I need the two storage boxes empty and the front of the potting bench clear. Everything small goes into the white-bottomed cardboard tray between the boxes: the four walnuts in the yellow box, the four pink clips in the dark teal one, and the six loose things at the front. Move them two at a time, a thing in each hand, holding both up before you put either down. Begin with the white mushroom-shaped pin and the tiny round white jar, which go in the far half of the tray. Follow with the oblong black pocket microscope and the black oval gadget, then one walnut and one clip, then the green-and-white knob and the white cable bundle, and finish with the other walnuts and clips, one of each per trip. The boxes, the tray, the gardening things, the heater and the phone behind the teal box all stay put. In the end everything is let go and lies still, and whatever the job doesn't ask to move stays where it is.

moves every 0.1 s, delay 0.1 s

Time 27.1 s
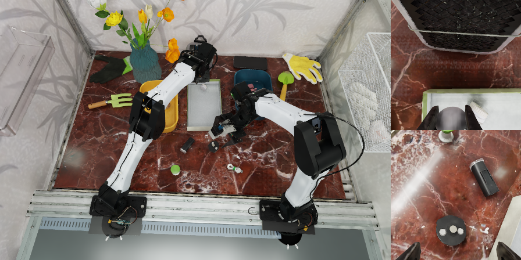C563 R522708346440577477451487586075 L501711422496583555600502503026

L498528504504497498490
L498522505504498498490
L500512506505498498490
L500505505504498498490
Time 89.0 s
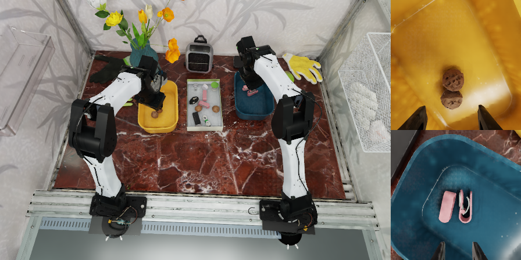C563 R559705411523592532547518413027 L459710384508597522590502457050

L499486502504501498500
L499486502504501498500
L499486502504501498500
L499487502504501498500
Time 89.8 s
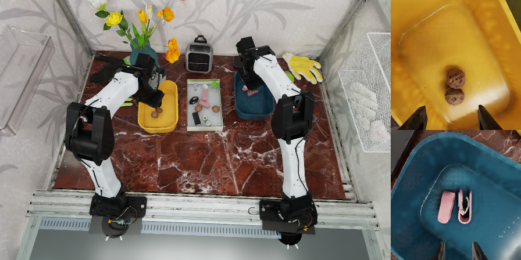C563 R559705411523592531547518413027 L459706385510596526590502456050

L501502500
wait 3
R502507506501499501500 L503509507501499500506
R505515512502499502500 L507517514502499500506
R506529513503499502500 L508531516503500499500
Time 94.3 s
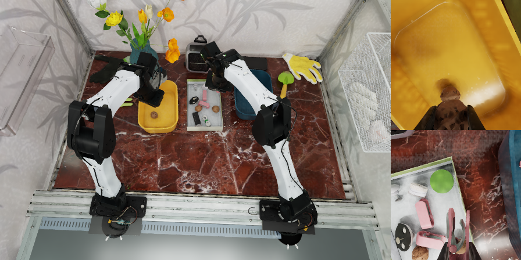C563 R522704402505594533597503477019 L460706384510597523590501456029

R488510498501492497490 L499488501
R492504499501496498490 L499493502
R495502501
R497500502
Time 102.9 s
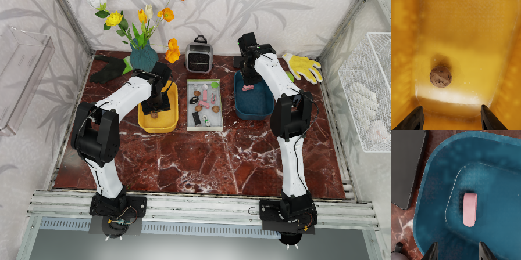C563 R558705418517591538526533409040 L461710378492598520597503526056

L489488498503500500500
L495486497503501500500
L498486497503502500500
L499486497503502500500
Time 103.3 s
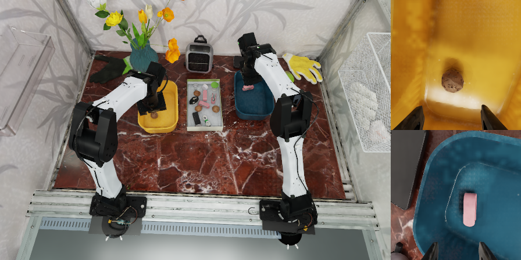C563 R558705418517591538526533409040 L457711378491598519596503529056

L499486497503502500500
L499486497503502500500
L499488497503502500500
L499493497
L499499497
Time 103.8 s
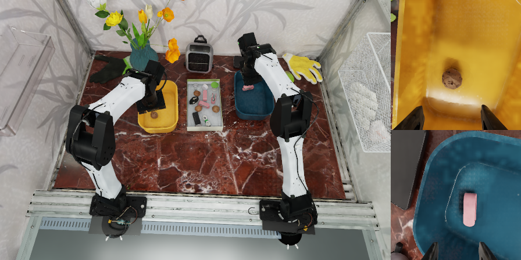C563 R558705418517591538526533409040 L457707378492597523596501527056

L499502498
L499503498
L499503498
L499502499
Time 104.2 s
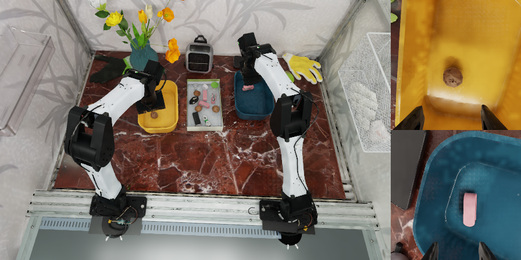C563 R558705418517591538526533409040 L457707378492597523596502527056

hold
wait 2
R503508506501498501500 L500508509501500500500
R507514511503496502500 L500516517502501499500
R507528512503496502500 L500529520504500499500
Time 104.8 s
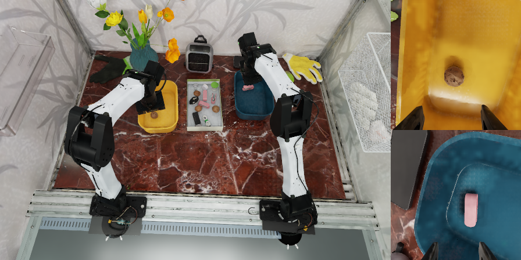C563 R558705419516591539526534410040 L457707378492597523596502526056

R505538509503496502500 L500542521504499499500
R499534505502497502500 L499545513502499499500
R495528503502498502500 L500540509501499499500
R494519500501499502500 L499528506500499499500
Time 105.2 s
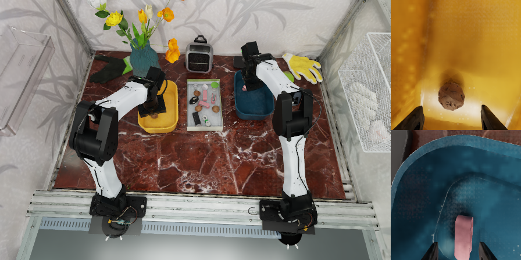C563 R562717421517590539527534410040 L457718380492597523596502526056

R496519496499499502500 L499521503500499500500
R496515494 L499514503
R496511495 L499511502
R495508496 L499509503
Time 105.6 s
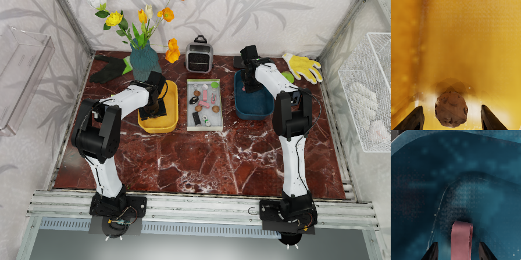C563 R562720421517590540527535410040 L456723380491597523596502526056

R495507496 L499509503
R496507495498499501500 L499509502
R496506495 L499508501
R497504497 L499505501
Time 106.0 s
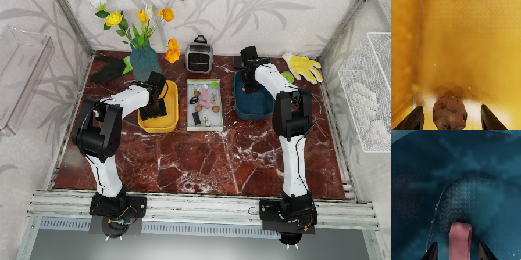C563 R562721420517590540527534410040 L457724381491597523596502526056

R497502498 L499502501
hold
hold
hold
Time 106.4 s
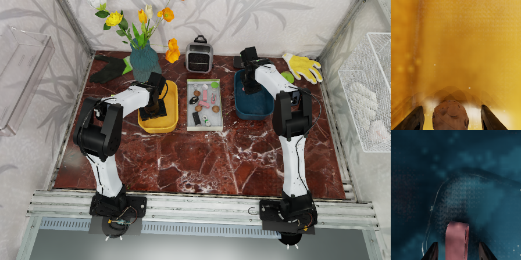C563 R562722420516591539527534410040 L456725381491597523596502527056

hold
R500500500500500500460 L500500500499500500460
R500500500500500500460 L500500500499500500460
R500500500500500500480 L500499500500500500464
R500500500500500500481 L500499500500500500471
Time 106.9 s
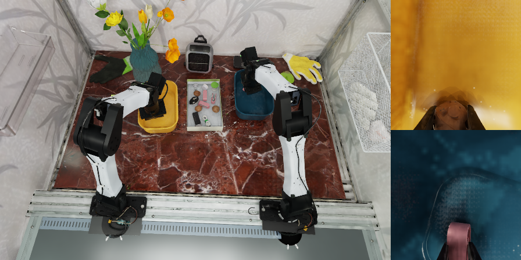C563 R562722420516591539527534410019 L456725381491597523596503527030

R500500500499500500481 L500499500500500499471
L500499500500500500471
R500491500 L500491500
R500482500 L500483500
R500468497498498500490 L499469496498500500490
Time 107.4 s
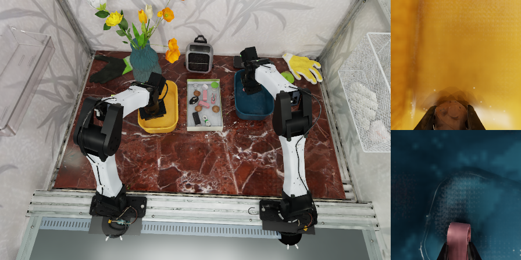C563 R562721420516591538528533410019 L456725380491597522596503527030

R500459491496497499490 L499456495498500500490
R495444486494485497490 L500447491499499500490
R491432482493474494490 L500440487
R481440469496465492490 L503445489502500499490
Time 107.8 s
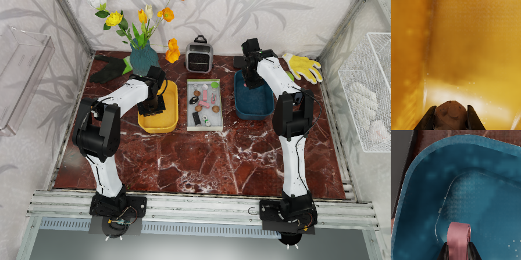C563 R561710419514592537533531411019 L456716380490598519596505527030

R471455455497460491490 L506452492504501498490
R462478438494459489490 L506468494504501498490
R456486438494459490490 L505480495503500499490
R453492443495460490490 L505484496
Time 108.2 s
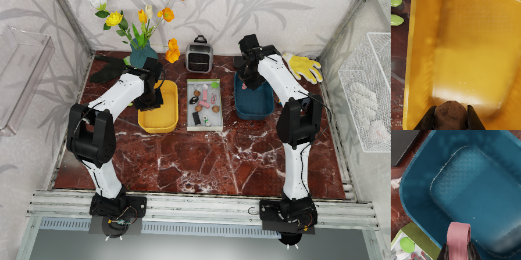C563 R552699405509594534565520427019 L455706379490598520596504527030

R453495447495462490490 L505485498503500499490
R454498456497465492490 L505485500504500498490
R455500463498467493490 L505485501504500498490
R461504470498472494490 L505485501504500498490
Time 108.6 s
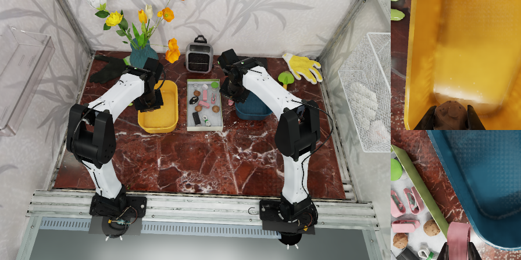C563 R535701387505596529589508456019 L455706378490598519596505527030

R466507477499475496490 L504488502504500499490
R473508482499480496490 L502494501
R479511485498483496490
R484509489499488497490 L499502500
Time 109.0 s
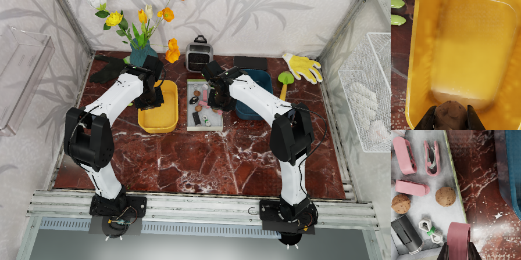C563 R523704379503596527598503479019 L457702378491597523596502528030

R489510491498492497490 L499503500
R494510495498496498490 L499502500
R497508497498498498490 L499502500
R499507499 L499502500
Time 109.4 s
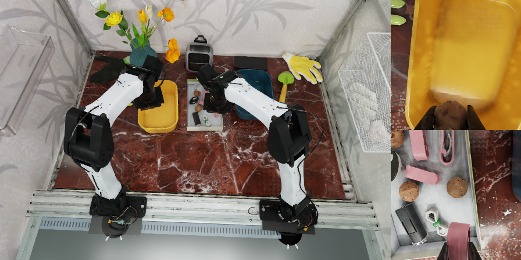C563 R520705377502596527599501486019 L457702378491597523596502528030

R499506499 L500502500
R499505499 L500502500
R499505499 L500502500
R499504499 L500502500
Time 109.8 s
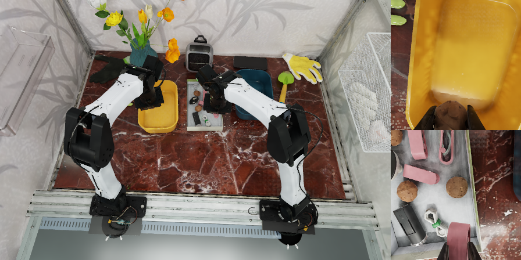C563 R520706377503597526599501486019 L457702378491597523596502528030

R499502499 L500502500
L500502500
L500502500
R500498501 L500502500
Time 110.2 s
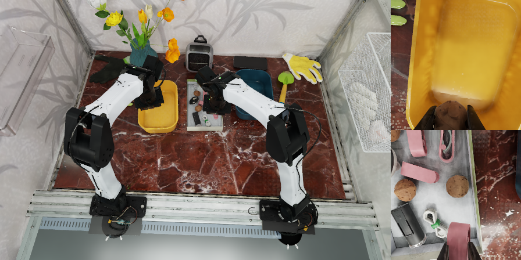C563 R519707377503597525599500487019 L457702378491597523596502528030

R500498501 L500502500
R500498501 L500502499
R500498501 L500502499
R499498501 L499502499
R500498501 L500502499
L500502499
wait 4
R499508502502500501490
R497516505503500502490
R497528505503500502490
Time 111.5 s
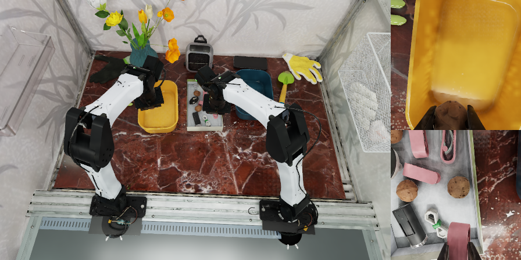C563 R519708377503597526599500487019 L457702378491597523596502528030

R496534506503500502490
R497534504
R499533502501500500490
R501527499499500499490
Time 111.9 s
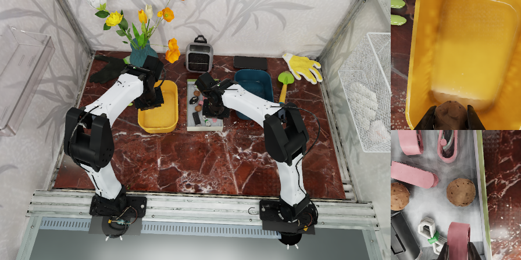C563 R519716377502596527599502487019 L457702378491597523596502528030

R502521498
R503515497499500499514
R503511497499500499511
R501508498499500499510
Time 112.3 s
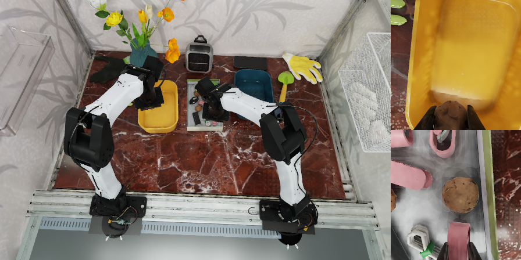C563 R519721377502596526599501487025 L457702378491597523596502528030

R502507498
R502507498
R502507498
R502499498
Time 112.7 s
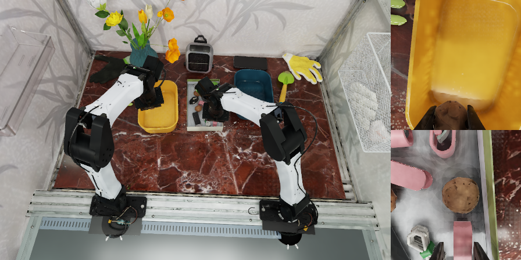C563 R519721377502596526599501487030 L457702378491597523596502528030

R502490498
R505474497499499498500
R507458496499499497500
R513438499504497498500 L510498498499504500490
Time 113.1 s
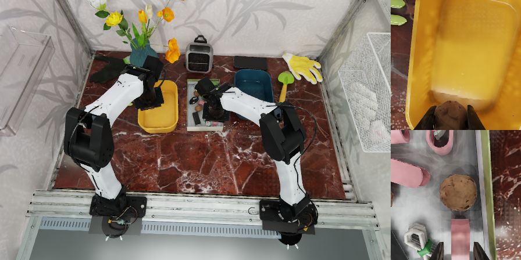C563 R520720376504597525599499488030 L457702378491597523596502528030

R521424500508495498500 L521495495499508500490
R540427493511493501500 L538492493499516499490
R553435488514492503500 L550489493499521499490
R567455482512493503500 L564490497499528498490
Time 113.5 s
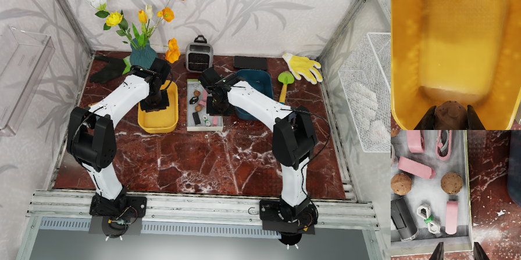C563 R525703374502596529600500494030 L464702376492597522598503519029

R566470482509494502500 L575495500498533497490
R553479487508494502540 L578501504496536498490
R544482488507494502540 L577504508496536499490
R534484490507495503540 L576504518498535498490
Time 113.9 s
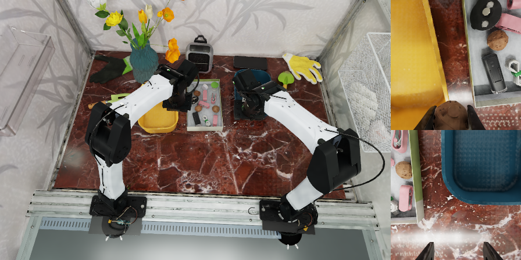C563 R547696366502594535600499497058 L488703376500597522599503486029

R529484491507496503523 L575503525499534497490
R523486495507499502513 L564512528502528496490
R520488497506502501500 L553522527504522495490
R512490500505502501500 L528533515503512497490
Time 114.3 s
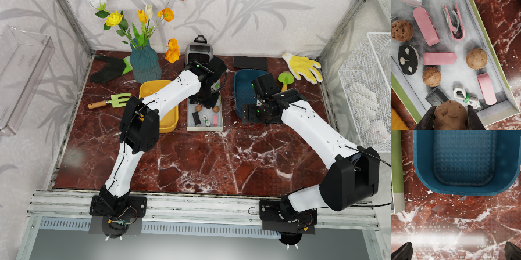C563 R557694362501592539600499498090 L512708384509597523590502457029

R507491501504501502500 L515536512503505497490
R504491502504501502500 L507531507502502497490
R503491502504501502500 L504528503501502498490
R502491501504501502500 L503521501500502498490
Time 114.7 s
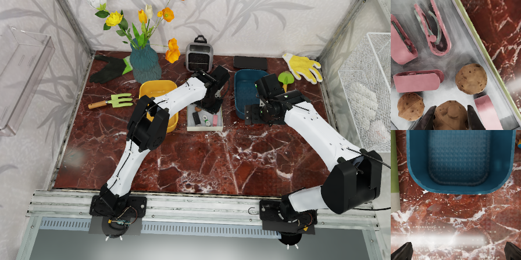C563 R559693361502592539600499498090 L515720385509597523588503453029

R502491501504501502500 L502516499499502499490
R502491501504501502500 L502509500499502499514
R501494502 L503504501499502499511
L503502501499502499509
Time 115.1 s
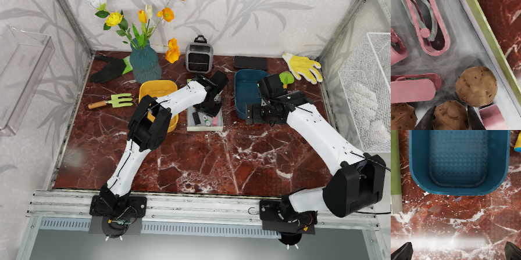C563 R559691362501590543600501497090 L515725385508597522588503453041

L503502500
L503501500
L503500501
L503492501
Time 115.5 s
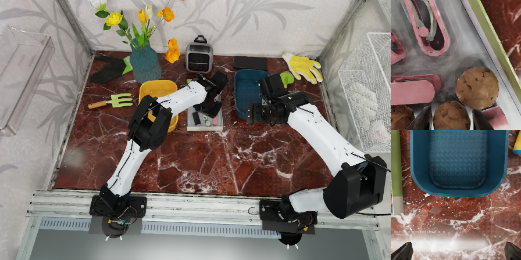C563 R559691362501590543600501497090 L515726384508597522588503452040

L503483501
L499468499499500500500
L494457496498499502500
L487443495501494501500
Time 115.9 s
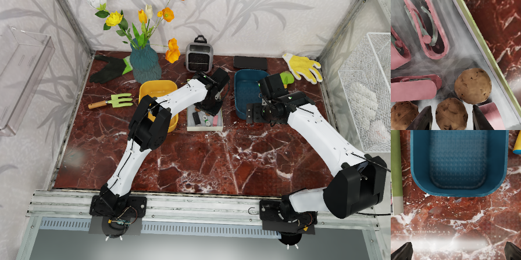C563 R559691362501590543600501497091 L515721385509597522588503452040

L481432496504488500500
L465436491507484498500
L451434491513482494500
L434444485514481494500
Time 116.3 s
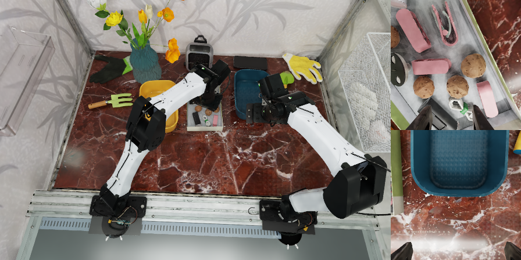C563 R559691362500590543600501497091 L511710383506597522590504457040

L428455484514480494500
L429467485513481495540
L431475482511482497540
L436478482510485497533
